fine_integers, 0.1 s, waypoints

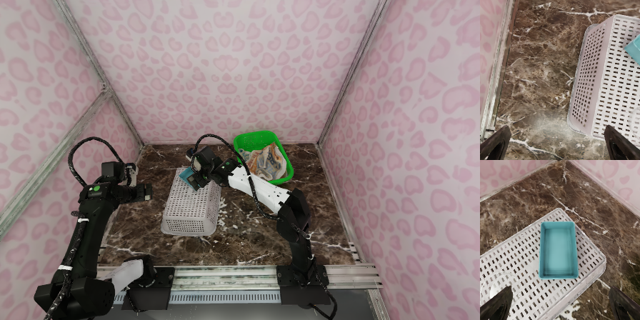R 351 110 230, 46 53 -71, 76 -65 0, 96. L 260 346 219, 47 8 -88, 15 -99 -1, 96. Camera -120 -61 904, 63 0 -78, -1 -100 0
35075,10957,22964,-24052,-11133,-9830,9599,26031,34607,21942,-29979,-2205,-7534,9605

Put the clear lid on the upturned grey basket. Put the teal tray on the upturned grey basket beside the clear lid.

done
